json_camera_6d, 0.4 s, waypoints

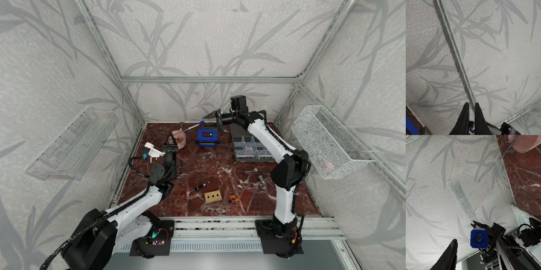R 10 -64 660, -97 14 21, 21 89 41, 43. L -152 -1 600, -8 -94 32, 27 -33 -90, 5. Camera 798, -1 -63 -77
{"right": {"position": [0.010, -0.064, 0.660], "rotation": [0.125, -0.443, 0.888, 0.213, 0.886, 0.412], "gripper": 0.043}, "left": {"position": [-0.152, -0.001, 0.600], "rotation": [-0.959, -0.014, -0.282, 0.271, -0.328, -0.905], "gripper": 0.005}}

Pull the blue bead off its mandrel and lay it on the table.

{"right": {"position": [0.010, -0.063, 0.665], "rotation": [0.128, -0.431, 0.893, 0.216, 0.891, 0.399], "gripper": 0.044}, "left": {"position": [-0.152, -0.001, 0.600], "rotation": [-0.959, -0.016, -0.282, 0.271, -0.328, -0.905], "gripper": 0.000}}
